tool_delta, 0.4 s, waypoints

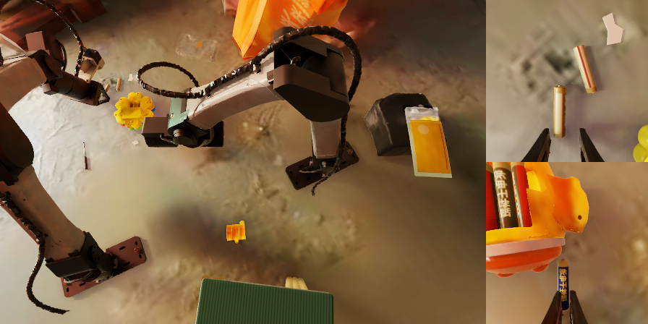R -99 661 315, 6 90 44, 100 -4 -5, 9. L -436 685 447, 13 94 32, 95 -3 -30, 30. Camera 701, -1 94 33, 100 1 0

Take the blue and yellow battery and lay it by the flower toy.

R510503440534490420491 L499580412474505492501
